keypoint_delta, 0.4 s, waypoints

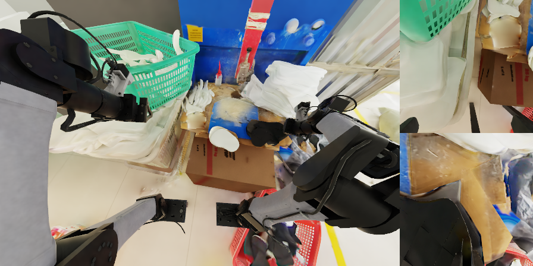R 419 490 305, 15 86 48, 95 0 -30, 9. L -221 272 241, 3 87 49, 100 0 -6, 92. Camera 583, -4 86 51, 100 4 0

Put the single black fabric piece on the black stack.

R501503501507499500489499506 L500500500
